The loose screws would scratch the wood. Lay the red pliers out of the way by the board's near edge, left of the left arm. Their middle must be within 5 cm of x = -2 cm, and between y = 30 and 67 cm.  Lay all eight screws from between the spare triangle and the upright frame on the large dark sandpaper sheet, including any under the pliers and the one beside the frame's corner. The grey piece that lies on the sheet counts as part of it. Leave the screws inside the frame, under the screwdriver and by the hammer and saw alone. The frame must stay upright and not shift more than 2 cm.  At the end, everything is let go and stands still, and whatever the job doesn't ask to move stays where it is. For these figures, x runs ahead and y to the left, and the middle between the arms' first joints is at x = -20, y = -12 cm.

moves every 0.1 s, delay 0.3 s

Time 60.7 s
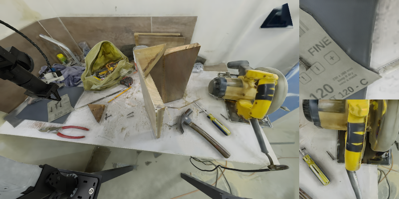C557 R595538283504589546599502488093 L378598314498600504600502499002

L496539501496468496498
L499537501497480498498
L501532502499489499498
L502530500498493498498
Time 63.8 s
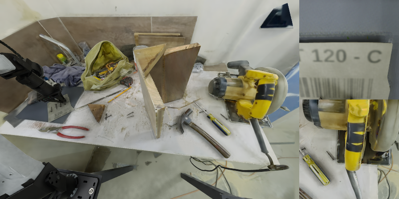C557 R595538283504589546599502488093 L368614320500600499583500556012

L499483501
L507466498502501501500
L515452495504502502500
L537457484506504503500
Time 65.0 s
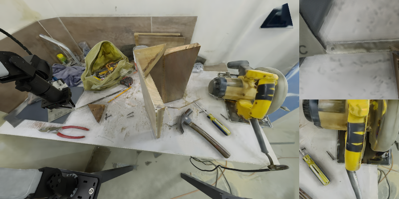C557 R595538283504589546599502488093 L401602303498600505591500541012

L557500484516503505500
L544500489515501504500
L532499493515499503500
L518499500513498503500
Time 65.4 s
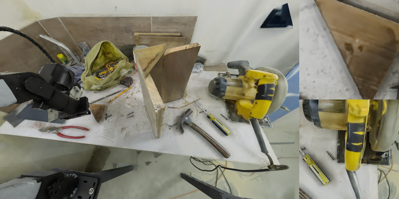C557 R595538283504589546599502488093 L423602294495598519596500527012

L511499502512498503500
L505499506510498502500
L500499507508497501500
L498499507506497501500
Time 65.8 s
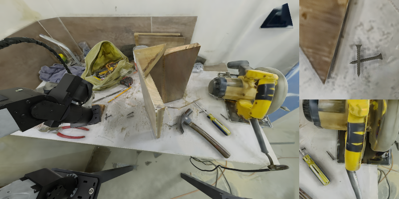C557 R595538283504589546599502488093 L435602289494596529598501520012

L498499507505497501500
L498499506504497501500
L498499505504498500500
L499500504504498500500
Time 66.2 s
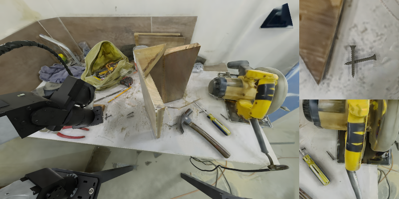C557 R595538283504589546599502488093 L436602290493594532598501520012

L500500503
L500499502
hold
hold
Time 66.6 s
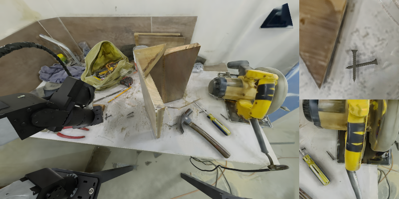C557 R595538283504589546599502488093 L436602290492593535598500522012

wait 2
L499503507495501499506
L498507515491501498506
L499512522486502497500
L500514526483503496500
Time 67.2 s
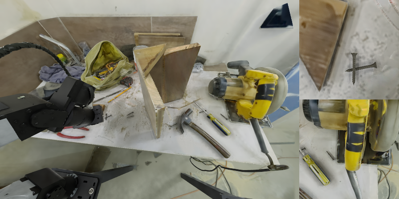C557 R595538283504589546599502488093 L436602291491593536597500523013

L502517519482504495500
L502521512482505494500
L502521502486504495500
L502520498490503496500
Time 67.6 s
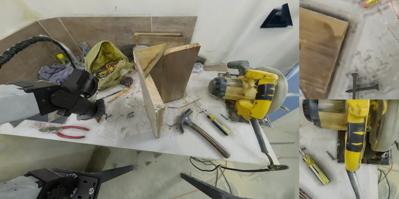C557 R595538283504589546599502488093 L435605298492596525597502524018

L503515497494503497500
L502513499496502497500
L501512498497501497500
L500513497496501498500
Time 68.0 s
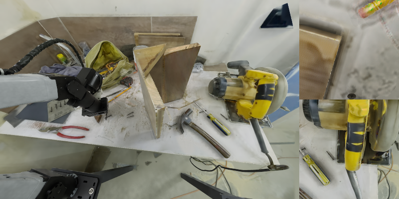C557 R595538283504589546599502488093 L435611300495599514598502522018

L499512496496501498500
L499512496496501498500
L499510495496501498500
L499509495496501498500
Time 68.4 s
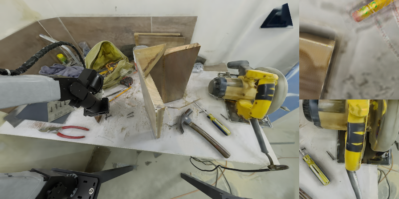C557 R595538283504589546599502488093 L435613301496599515598501521018

L499508495496500499500
L499508495495500499500
L499508495495500499500
L499508495495500499500
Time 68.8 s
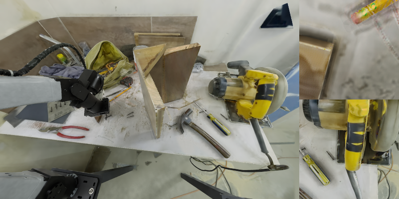C557 R595538283504589546599502488093 L436613301496599515598500521018

L499505496496500499500
L499502497
L500500498
hold
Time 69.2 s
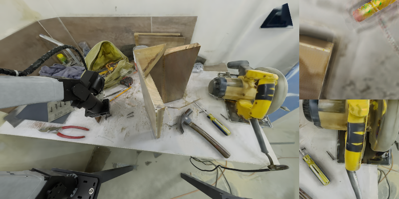C557 R595538283504589546599502488093 L435615300497599513598501521018

hold
L500499500500500500482
L500499501500500500482
L500499501501500500494
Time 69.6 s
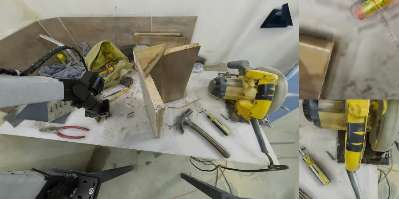C557 R595538283504589546599502488093 L435616300498599512598500521018

L500499501501500500494
L500499502501500500494
L500491501
L500482500
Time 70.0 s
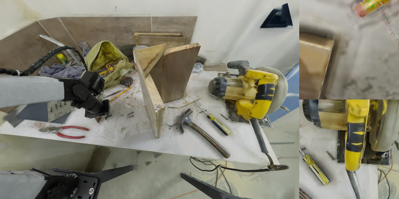C557 R595538283504589546599502488093 L435616300498599511598500521006

L500468495
L500456490
L499459485
L499470481
L499486483
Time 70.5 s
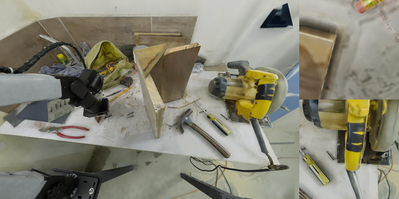C557 R595538283504589546599502488093 L435611299497599511598500521006

L499494488
L500497493
L501497495
L502497497
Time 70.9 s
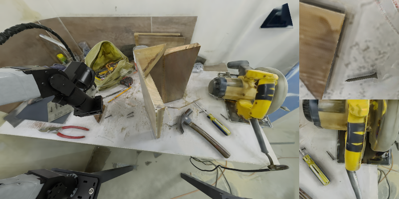C557 R595538283504589546599502488093 L435603296498599512598500521006

L502497498
L502497498
L501498498
hold
